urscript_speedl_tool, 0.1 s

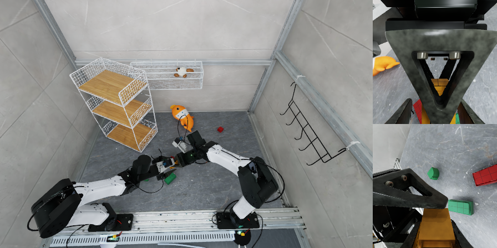R -60 760 370, -79 60 -11, 48 72 50, 32. L -72 765 373, 77 40 50, 37 35 -86, 56. Camera 904, 0 76 65, 100 0 0

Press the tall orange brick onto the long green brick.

speedl(in_tool([0.002, -0.003, -0.001, 0.00, 0.00, 0.00]), a=5) # right
rq_move(255) # right
speedl(in_tool([0.000, 0.000, 0.000, 0.00, 0.00, 0.00]), a=5) # left
rq_move(89) # left
